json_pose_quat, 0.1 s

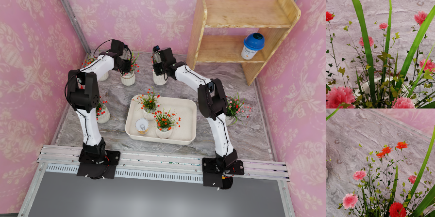R 519 62 133, 65 44 -62, 57 -82 1, 18. L 509 248 110, 54 -7 -84, -12 -99 0, 18. Camera -193 -15 902, 49 2 -87, 7 -100 1
{"right": {"position": [0.519, 0.062, 0.133], "rotation": [0.125, -0.859, -0.271, -0.415], "gripper": 0.018}, "left": {"position": [0.509, 0.248, 0.110], "rotation": [0.017, 0.956, -0.058, 0.286], "gripper": 0.018}}

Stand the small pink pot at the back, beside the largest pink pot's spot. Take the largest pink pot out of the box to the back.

{"right": {"position": [0.519, 0.073, 0.133], "rotation": [0.136, -0.846, -0.275, -0.437], "gripper": 0.000}, "left": {"position": [0.515, 0.250, 0.122], "rotation": [0.016, 0.944, -0.050, 0.325], "gripper": 0.000}}
